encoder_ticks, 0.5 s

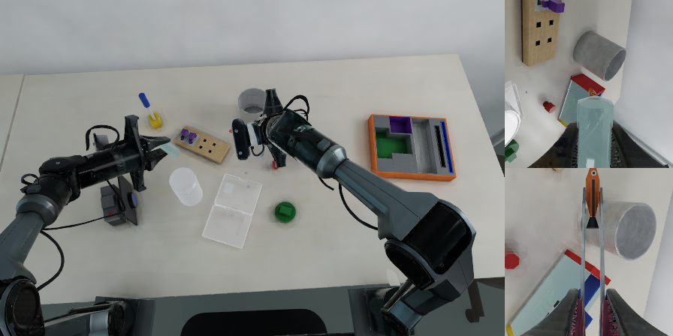R joints 40 106 -83 -23 48 -45, 394 -60 187, 54 7 -84, 83 11 54, 20. L joints 11 88 -45 -78 46 -4, 353 181 197, 54 -65 -54, 63 -12 77, 22. Camera 10 -5 860, 39 -1 -92, -5 -100 -1
2498,3249,1099,1783,2590,1532,20,2178,3053,1537,1158,2567,2002,22

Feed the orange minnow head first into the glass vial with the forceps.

2525,3156,1178,1562,2583,1479,16,2099,3153,1405,1242,2558,1765,0
